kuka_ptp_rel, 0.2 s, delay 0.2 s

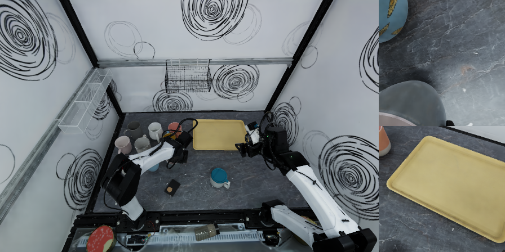R joints 10 54 52 -35 -12 -8, 291 -216 246, 73 34 -60, 42 -91 0, 95. L joints -38 95 65 -45 -9 -28, 293 112 88, 30 -4 -95, -15 -99 0, 11. Camera -131 69 875, 65 -2 -76, -3 -100 0

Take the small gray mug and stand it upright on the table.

L: PTP_REL {A1 -0.14, A2 -0.26, A3 0.26, A4 -0.59, A5 -0.37, A6 -0.08}
L: GRIP(39.8)
